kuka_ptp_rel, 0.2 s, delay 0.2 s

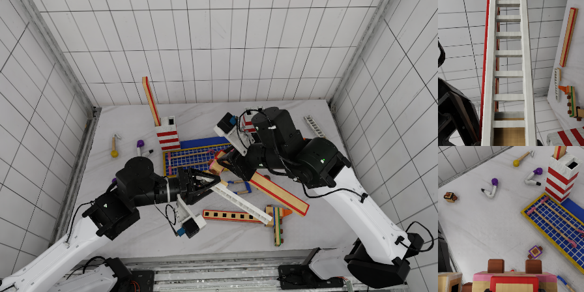R joints 44 81 106 -65 -13 -4, 234 -29 378, 38 68 -63, 83 -55 -10, 31. L joints -45 58 58 -12 33 98, 175 0 352, 19 -97 -18, 0 18 -98, 31. Camera -99 -2 933, 55 -2 -83, -4 -100 0

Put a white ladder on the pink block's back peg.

R: PTP_REL {A1 1.56, A2 0.02, A3 0.54, A4 -0.63, A5 -1.02, A6 0.60}
R: GRIP(0.0)
L: PTP_REL {A1 0.07, A2 0.06, A3 -0.47, A4 0.63, A5 -0.81, A6 -0.20}
L: GRIP(0.0)
